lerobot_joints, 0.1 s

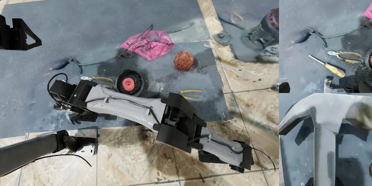R joints 74 146 133 -57 -8 -17, 137 249 32, -5 36 -93, 100 4 -4, 25. L joints 12 76 99 -84 7 10, 275 351 305, 47 -1 -88, 1 -100 2, 92. Camera 41 2 569, 34 6 -94, 5 -100 -4
{"right_j1.pos": 73.8, "right_j2.pos": 146.0, "right_j3.pos": 132.9, "right_j4.pos": -56.7, "right_j5.pos": -8.0, "right_j6.pos": -17.2, "right_grip.pos": 28, "left_j1.pos": 12.3, "left_j2.pos": 76.1, "left_j3.pos": 99.0, "left_j4.pos": -84.3, "left_j5.pos": 7.2, "left_j6.pos": 9.9, "left_grip.pos": 100}

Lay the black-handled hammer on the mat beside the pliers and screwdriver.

{"right_j1.pos": 74.3, "right_j2.pos": 147.0, "right_j3.pos": 133.0, "right_j4.pos": -50.1, "right_j5.pos": -6.8, "right_j6.pos": -16.1, "right_grip.pos": 0, "left_j1.pos": 12.3, "left_j2.pos": 76.1, "left_j3.pos": 99.0, "left_j4.pos": -84.3, "left_j5.pos": 7.2, "left_j6.pos": 9.9, "left_grip.pos": 100}
